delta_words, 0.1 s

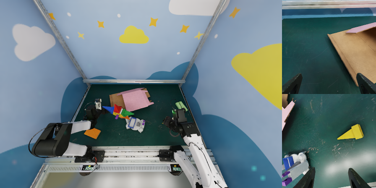R 212 659 251, -14 88 45, 82 35 -45, 53. L -347 722 438, 4 44 90, 100 -2 -4, 92. Camera 800, 1 78 63, 100 -2 0

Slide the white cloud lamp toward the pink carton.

R left 26 up 8 away 11 tipaway 9 ccw 16 open 1 L right 0
